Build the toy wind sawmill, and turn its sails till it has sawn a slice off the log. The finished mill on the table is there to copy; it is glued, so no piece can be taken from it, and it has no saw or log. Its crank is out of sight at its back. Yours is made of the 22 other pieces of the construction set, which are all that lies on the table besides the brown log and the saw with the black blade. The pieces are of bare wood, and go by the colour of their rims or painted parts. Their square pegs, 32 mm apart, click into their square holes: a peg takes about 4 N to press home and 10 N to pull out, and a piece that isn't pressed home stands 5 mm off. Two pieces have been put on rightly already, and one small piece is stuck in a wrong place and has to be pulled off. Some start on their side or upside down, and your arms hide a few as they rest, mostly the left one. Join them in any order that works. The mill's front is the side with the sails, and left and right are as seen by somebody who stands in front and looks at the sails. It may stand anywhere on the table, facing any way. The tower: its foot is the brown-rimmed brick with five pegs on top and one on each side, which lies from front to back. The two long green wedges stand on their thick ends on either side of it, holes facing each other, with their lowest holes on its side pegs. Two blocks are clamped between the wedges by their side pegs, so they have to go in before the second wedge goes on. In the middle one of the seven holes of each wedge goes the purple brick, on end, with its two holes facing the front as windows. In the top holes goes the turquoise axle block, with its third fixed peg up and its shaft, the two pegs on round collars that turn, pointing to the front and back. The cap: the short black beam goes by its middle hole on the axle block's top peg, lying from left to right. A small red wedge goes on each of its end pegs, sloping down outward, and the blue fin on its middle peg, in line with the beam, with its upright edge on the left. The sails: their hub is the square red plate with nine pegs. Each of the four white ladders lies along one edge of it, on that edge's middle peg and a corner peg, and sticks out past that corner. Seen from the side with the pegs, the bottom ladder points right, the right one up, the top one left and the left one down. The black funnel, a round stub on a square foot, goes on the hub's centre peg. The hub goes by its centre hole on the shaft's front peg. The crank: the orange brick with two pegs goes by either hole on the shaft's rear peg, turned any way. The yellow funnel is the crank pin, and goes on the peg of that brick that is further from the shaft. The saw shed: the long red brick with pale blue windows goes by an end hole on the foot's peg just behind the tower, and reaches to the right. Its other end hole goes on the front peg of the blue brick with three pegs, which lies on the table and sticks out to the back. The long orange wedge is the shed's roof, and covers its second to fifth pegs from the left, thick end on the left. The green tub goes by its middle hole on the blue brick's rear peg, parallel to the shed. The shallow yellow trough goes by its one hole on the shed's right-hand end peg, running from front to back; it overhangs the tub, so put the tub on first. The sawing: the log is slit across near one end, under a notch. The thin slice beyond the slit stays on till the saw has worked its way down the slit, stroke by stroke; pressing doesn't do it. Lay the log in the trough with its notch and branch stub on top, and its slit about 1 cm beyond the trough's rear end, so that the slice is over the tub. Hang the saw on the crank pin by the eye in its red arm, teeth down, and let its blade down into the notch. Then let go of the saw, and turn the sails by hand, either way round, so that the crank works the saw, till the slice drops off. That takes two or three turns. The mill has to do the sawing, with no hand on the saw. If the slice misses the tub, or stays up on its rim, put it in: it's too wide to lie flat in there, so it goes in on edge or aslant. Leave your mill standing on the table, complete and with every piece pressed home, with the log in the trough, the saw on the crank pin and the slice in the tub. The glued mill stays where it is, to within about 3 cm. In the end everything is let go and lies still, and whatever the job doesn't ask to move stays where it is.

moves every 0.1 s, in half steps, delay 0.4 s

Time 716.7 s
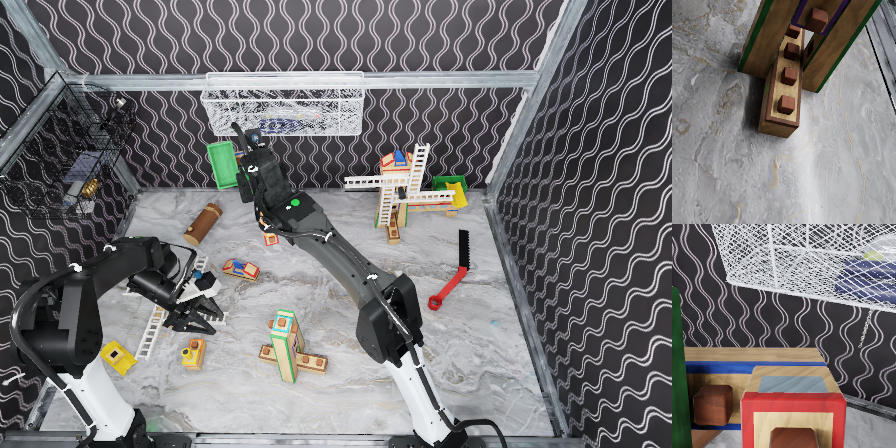C552 R450647407463531588593506537032 L430700336577557472490467406045

R498506508494512515490
R499516504490512514490
R500516500488512513490
R501518496486514515490
